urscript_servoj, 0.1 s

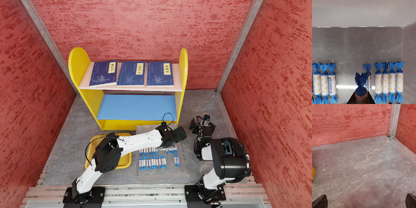R joints -1 91 15 62 11 6, 372 -344 115, 95 -21 -23, -23 -97 -5, 93. L joints -66 131 110 -59 -20 -68, 249 -114 68, 37 -2 -93, 6 -100 4, 11. Camera -118 -62 887, 63 0 -77, -1 -100 -1
servoj([-0.0156, 1.5863, 0.2547, 1.0902, 0.1917, 0.1033]) # right
rq_move(0) # right
servoj([-1.1434, 2.2853, 1.9161, -1.0261, -0.3405, -1.1848]) # left
rq_move(224) # left

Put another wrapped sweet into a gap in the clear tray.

servoj([-1.1450, 2.3338, 1.8858, -0.9851, -0.3670, -1.1995]) # left
rq_move(238) # left
